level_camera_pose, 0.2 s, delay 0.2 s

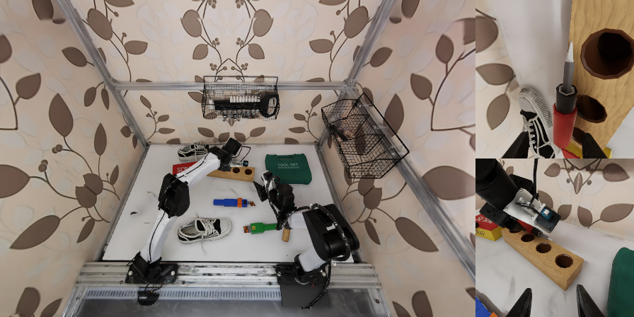R 94 774 493, -52 20 83, 85 0 53, 43. L -77 801 635, -8 81 58, -13 57 -81, 47. Camera 912, -1 77 63, 100 1 0
R523694373448520583585500553043 L481700409492581558487557419047

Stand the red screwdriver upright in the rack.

L480706410491581557486556418048
